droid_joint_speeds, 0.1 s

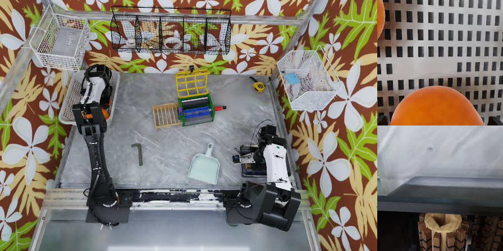R joints -17 62 41 -68 0 -106, 143 -346 74, 0 0 -100, 100 0 0, 39. L joints 8 145 131 -65 -17 -83, 524 428 38, 14 32 -94, 99 -1 15, 85. Camera -161 -26 981, 49 -2 -87, 0 -100 2

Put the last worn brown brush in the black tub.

[0.00, 0.00, 0.00, 0.00, 0.00, 0.00, 0.48, 0.00, 0.00, 0.00, 0.00, 0.00, 0.00, 0.12]
